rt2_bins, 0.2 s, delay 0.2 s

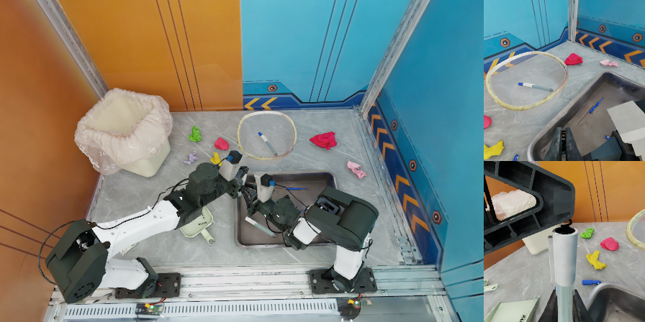R 282 -3 138, 73 69 -2, 65 -70 -31, 14. L 299 -9 217, 65 -69 -32, -73 -68 0, 5. Camera -120 -8 912, 55 1 -84, -2 -100 -2

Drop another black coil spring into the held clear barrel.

0 128 128 128 128 128 128 255 127 128 128 127 127 127 178
